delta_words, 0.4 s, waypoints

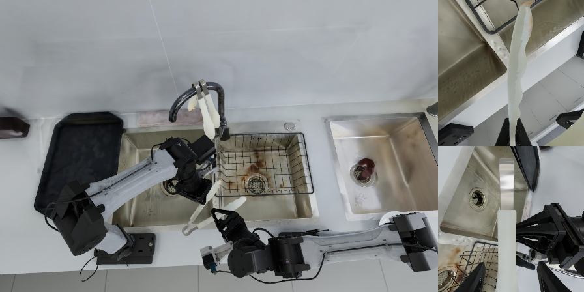R -9 720 64, -64 49 59, -26 -86 43, 59. L -60 757 117, 26 87 -42, 83 -42 -36, 8. Camera 885, -1 93 37, 100 1 0

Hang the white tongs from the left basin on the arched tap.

R left 4 down 2 near 1 ccw 1 tipleft 1 open 1 L up 2 tipaway 0 close 8
